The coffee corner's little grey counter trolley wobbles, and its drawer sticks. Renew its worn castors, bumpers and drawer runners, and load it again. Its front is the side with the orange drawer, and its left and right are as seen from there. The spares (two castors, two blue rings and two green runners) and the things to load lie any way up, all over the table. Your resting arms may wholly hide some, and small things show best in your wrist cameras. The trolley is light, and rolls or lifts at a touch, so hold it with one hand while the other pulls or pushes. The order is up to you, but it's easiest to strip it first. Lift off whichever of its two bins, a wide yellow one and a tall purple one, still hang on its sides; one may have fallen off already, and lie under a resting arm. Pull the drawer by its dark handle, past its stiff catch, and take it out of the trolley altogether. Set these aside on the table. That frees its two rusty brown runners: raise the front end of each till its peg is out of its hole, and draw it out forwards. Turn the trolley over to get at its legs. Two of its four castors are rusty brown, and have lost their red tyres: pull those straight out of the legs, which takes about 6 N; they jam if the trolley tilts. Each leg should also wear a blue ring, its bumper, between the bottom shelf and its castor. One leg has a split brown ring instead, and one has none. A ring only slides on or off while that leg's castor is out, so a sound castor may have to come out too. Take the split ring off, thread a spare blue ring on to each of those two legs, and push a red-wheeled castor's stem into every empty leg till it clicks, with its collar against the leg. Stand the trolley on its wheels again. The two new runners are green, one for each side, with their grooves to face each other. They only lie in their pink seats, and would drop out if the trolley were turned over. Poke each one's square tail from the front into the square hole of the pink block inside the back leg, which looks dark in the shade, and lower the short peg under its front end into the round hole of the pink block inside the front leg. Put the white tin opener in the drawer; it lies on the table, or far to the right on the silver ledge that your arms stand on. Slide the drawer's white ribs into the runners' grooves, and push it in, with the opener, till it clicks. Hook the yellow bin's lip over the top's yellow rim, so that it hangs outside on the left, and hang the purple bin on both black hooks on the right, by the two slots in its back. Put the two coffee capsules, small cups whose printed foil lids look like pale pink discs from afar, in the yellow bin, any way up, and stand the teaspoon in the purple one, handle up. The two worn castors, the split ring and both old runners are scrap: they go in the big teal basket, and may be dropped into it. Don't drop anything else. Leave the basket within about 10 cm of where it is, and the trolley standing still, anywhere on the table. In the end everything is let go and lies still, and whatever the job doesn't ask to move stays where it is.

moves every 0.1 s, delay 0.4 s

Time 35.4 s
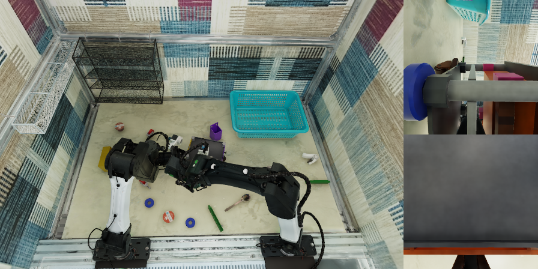C555 R502717359513583554598500478010 L495726380600502509502400503006

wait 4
R499500495
R497500490500501500490
R498500490
R498500488
R497501486499502500490
R497501485
R496501484 L500501501
R496501483499502500490 L500501503
R495502482 L500501504
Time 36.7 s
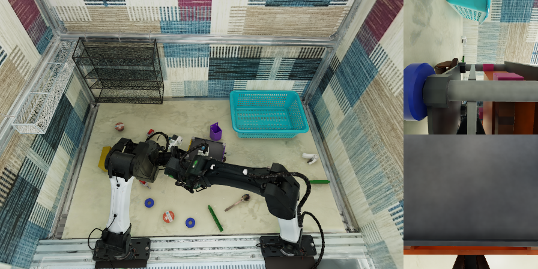C555 R502717358513583554597500477011 L495726380600502507502400502006

R496502484 L499502505499497501496
R496501488 L499502506499497501496
R497502491 L499502505499497501496
R497502493 L499502505499497501496
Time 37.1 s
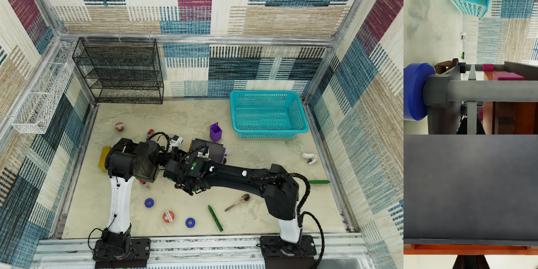C555 R502717356514583554597500475011 L496726378600502505502400502006

R497502494 L499501505499497501496
R497501494 L499502505499497501496
R498502495 L499502505499497501496
R498502496 L499501505499497501496
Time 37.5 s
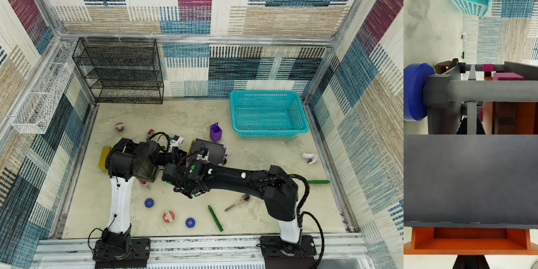C555 R502717355514583554597500475011 L496726378600502505502400502006

R499502498 L499501505499497501496
R499502498 L499501505499497501496
R499502499 L499502505499497501496
R499502499 L499502505499497501496
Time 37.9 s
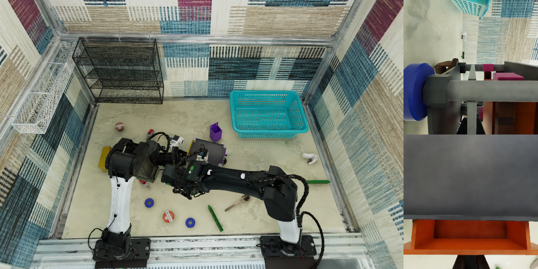C555 R501717353514583554597500475011 L496726379600502505502400503006

L499501505499497501496
L499501505499497501496
L499502505499497501496
L499501505499497501496
L499501505499497501496
L499501505499497501496
L499502505499497501496
R498500501500504500490 L499502505499497501496
R496498503500507500490 L499501505499497501496
R495498497500507500490 L499501505499497501496
R496498491500504500490 L499501504499497501496
R496498486 L499501504500497501496
